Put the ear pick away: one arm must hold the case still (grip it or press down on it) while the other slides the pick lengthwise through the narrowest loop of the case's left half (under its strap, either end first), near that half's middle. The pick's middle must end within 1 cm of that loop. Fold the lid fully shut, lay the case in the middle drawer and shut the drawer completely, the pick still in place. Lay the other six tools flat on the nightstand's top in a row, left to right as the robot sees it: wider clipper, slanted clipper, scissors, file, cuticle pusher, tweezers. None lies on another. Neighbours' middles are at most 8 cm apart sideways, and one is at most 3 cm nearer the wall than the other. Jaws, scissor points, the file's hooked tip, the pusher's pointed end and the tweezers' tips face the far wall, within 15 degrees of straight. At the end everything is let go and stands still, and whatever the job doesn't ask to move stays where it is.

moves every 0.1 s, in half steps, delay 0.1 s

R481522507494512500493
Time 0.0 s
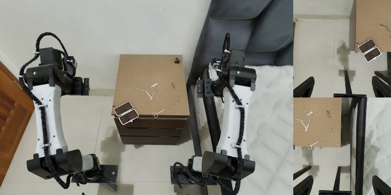C556 R567648355500591542600502494094 L430648358499587549600501501094

R465546514490524501493
R466546514490524501500
R472552518490534501491
R474550526492542500491
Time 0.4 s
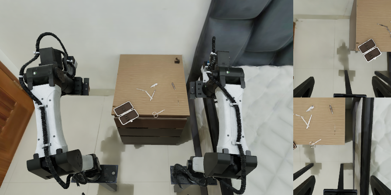C556 R560654355501593536599503490086 L430648358499587549600501501094

R470556527489544499495
R464562527488546501491
R466564526490550501491
R469558523492548500495
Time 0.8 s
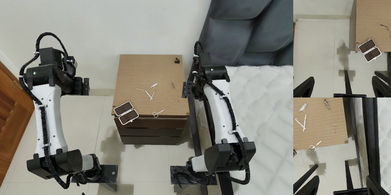C556 R553663359505596528597502475073 L430648358499587549600501501094

R465560524490548503492
R463564525490548503492
R467560522490544503495
R464566519488544503491
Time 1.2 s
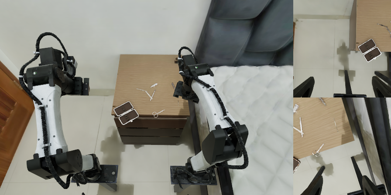C556 R545672363507598520590502457063 L430648358499587549600501501094

R462566519488546503492
R465562516490542503500
R461566515488542503491
R458568514489544505491
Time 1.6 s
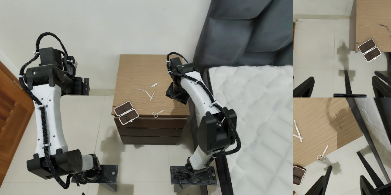C556 R539682366508599513581501442053 L430648358499587549600501501094

R460564512489540505500
R456566513488540510492
R451568512489542512492
R453564511489538512500
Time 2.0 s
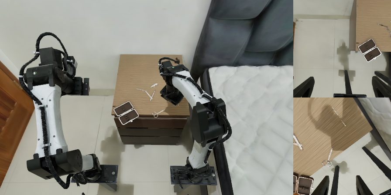C556 R532692370507600507570500428041 L430648358499587549600501501094

R451562510489536512492
R455554509491532511492
R459548510493530510500
R465540508493526510500
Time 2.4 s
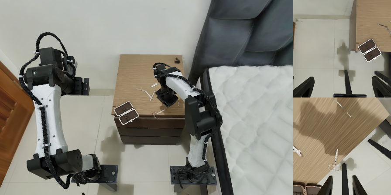C556 R526702372503600501558499418031 L430648358499587549600501501094

R472528504494520508500
R476524503496516507500
R479520500495514505500
R481522499495512504500
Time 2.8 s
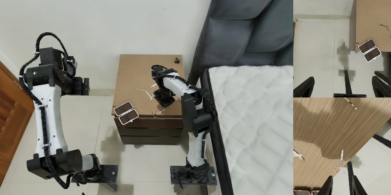C556 R523706374500600501550501414031 L430648358499587549600501501094

R484526494492510502500
R486526494492508502500
R487524491490508503500
R487524491490508503500
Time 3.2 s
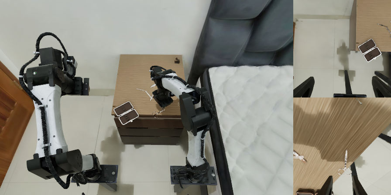C556 R521708376498600501547502412031 L430648358499587549600501501094

R490520488490506503500
R492516488492504500500
R494510487492504500500
R496510487492504500500
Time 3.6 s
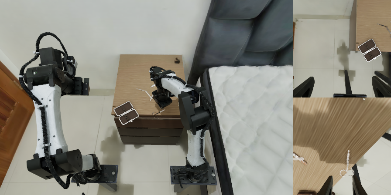C556 R521710376497600501546502411031 L430648358499587549600501501094

R496510485492502500500
R496510485492502500500
R498510486491502498500
R501508487493502498500
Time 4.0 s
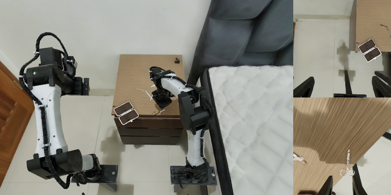C556 R520710376497600500545502411031 L430648358499587549600501501094

R501504489
R502498491
R504498493
R504498493
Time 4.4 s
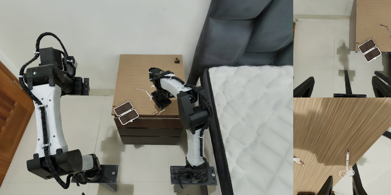C556 R520712375497600499544500410031 L430648358499587549600501501094

R503498495
R501498498
hold
hold
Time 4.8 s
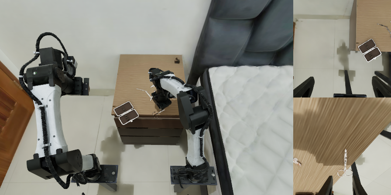C556 R520712374497600497544499410031 L430648358499587549600501501094

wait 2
R499512496
R499526490501496502500
R499538488
R496540495
R491528507507496504500
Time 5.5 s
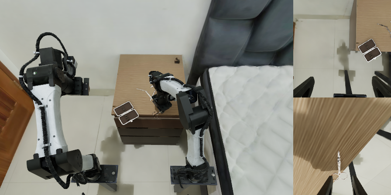C556 R521715371499600494544495411031 L430648358499587549600501501094

R489524513509498504500
R491526513507498504500
R493526510507498502500
R495528510505498503500
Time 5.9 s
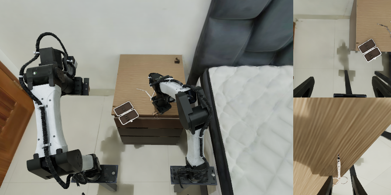C556 R520718371498600496545497411031 L430648358499587549600501501094

R496532507
R496534507
R496528507
R496520507
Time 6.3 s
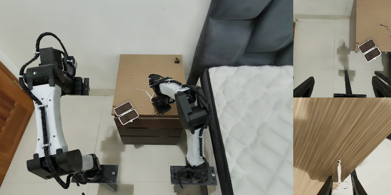C556 R520720371498600496545497411031 L430648358499587549600501501094

R496516509
R496514507
R498514507
R497514505
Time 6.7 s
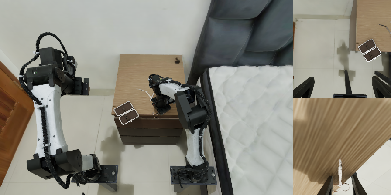C556 R520721372498600497545498411031 L430648358499587549600501501094

R497512505
R499512502
R499512502
R499512502
R499510502
R499512502
R499512502
R499512502
R499512502
R499512502
R499508502
R499504502
R499504502
R499504502
R499504502502498501469
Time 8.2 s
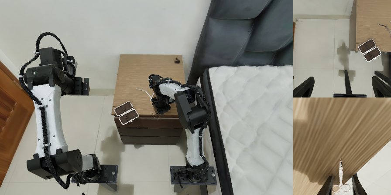C556 R520721372497600497545498411031 L430648358499587549600501501094

R499504502502498501469
R501504498500498500489
R502504493
R502504493
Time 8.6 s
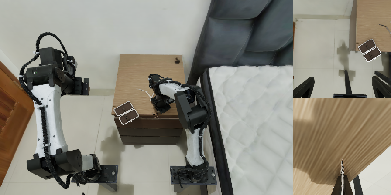C556 R519721373497600499545500411004 L430648358499587549600501501094

R505504495
R505480495
R502456493
R503442495
R503430495
R499424504
R499422504
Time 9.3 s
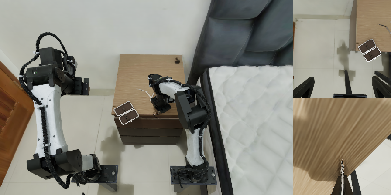C556 R520719372498600495545497411004 L430648358499587549600501501094

R501432502
R499440502
R503436510505486503497
R505426517505474503497
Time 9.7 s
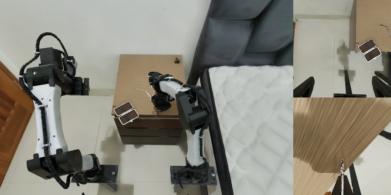C556 R520716371498600495546496411004 L430648358499587549600501501094

R507426525507462504497
R509436524505454503497
R516450520502450501497
R519458522502450501497
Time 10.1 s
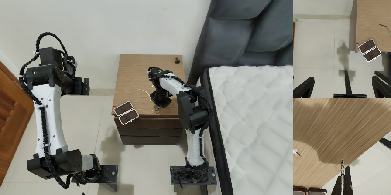C556 R519710374498600496561498421004 L430648358499587549600501501094

R519468524502448499497
R519476522500448500497
R517482524500446500497
R520488526498448501497
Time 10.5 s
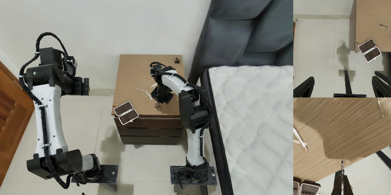C556 R521707377498600497578500438004 L430648358499587549600501501094

R520492527498448499497
R519494530499446498497
R519498530500446500497
R519502530500448500497
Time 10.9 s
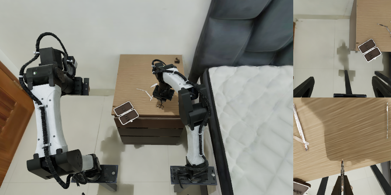C556 R523708381499600496591499459004 L430648358499587549600501501094

R518498526502462499497
R514502521502474499497
R510502520502484501497
R508504521504490501497
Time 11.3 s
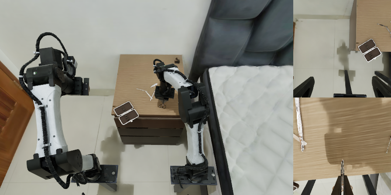C556 R525711382500600494597499477004 L430648358499587549600501501094

R509508523504494501497
R507508525506496500497
R507510525506496500497
R509510523506498500497
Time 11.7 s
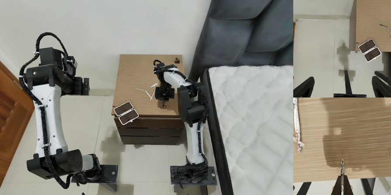C556 R525713383500600493598499481004 L430648358499587549600501501094

R508504521
R509500518
R508500514
R508500514
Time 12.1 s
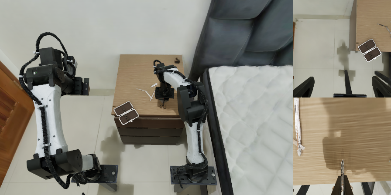C556 R525714384500600494598499482004 L430648358499587549600501501094

R508500512
R507500510
R505496509
R502496506
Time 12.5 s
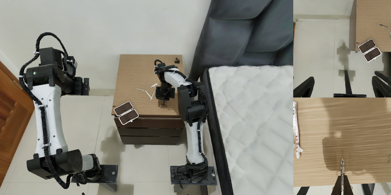C556 R526714385500600495598499481004 L430648358499587549600501501094

R499496504
R499496504
R499496504
R499496504
R499496504
R499496504
R499498502
hold
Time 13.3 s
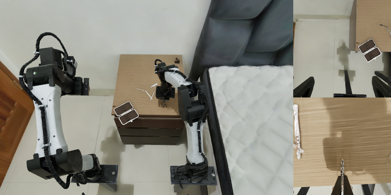C556 R526714385499600496598500481004 L430648358499587549600501501094

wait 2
R500518500
R499536498
R501542498
R502544491
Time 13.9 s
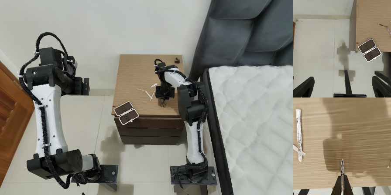C556 R526715386499600497598501481004 L430648358499587549600501501094

R503540489
R502536491
R503528489
R503522489
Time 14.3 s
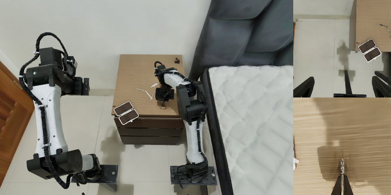C556 R526719387499600497598501481004 L430648358499587549600501501094

R502516487496498499519
R502514487496498499519
R504514484496500499514
R504514484
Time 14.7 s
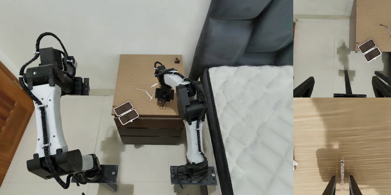C556 R526720387499600498598501482021 L430648358499587549600501501094

R502512487
R502506491
R502506491
R502506491
R502506491
R502506491
R502484491
R502460491
R502448491
R502434491
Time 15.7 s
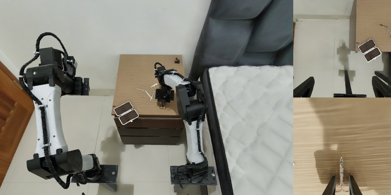C556 R526721386499600496598500482021 L430648358499587549600501501094

R500426500
R499424504
R487412518506506500500
R474398534511512501500
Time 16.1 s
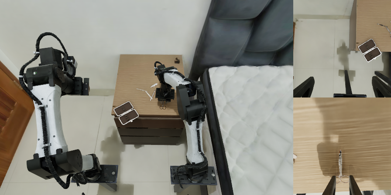C556 R526717385500600494598499482021 L430648358499587549600501501094

R458406556516520499500
R451438560513526496500
R459478537504524493500
R464506527500524492507
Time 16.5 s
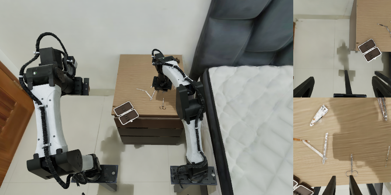C556 R520705397497600505597504474021 L430648358499587549600501501094

R475510522500524492507
R476500532506522492500
R476494532509520493500
R485488519507514494500
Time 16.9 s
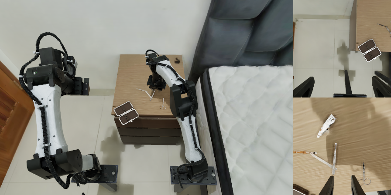C556 R515709402500600505594502466028 L430648358499587549600501501094

R491494511504512493500
R496498507502510493500
R496502507502508493500
R493502506503506495500
